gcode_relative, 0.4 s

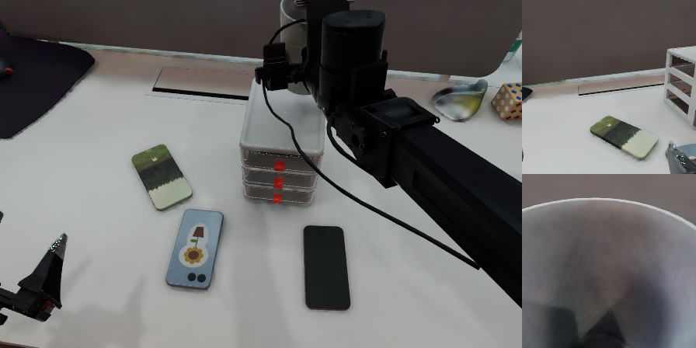R 552 -49 269, 92 29 -25, 30 -95 0, 79. L 247 273 178, 98 -18 3, -18 -98 -4, 87. Camera 74 -48 601, 58 8 -81, 14 -99 0

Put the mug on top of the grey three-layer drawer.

T1 G91 G1 X-3.9 Y19.9 Z-14.3 A-0.1 B0.1 C-0.6 S52.2
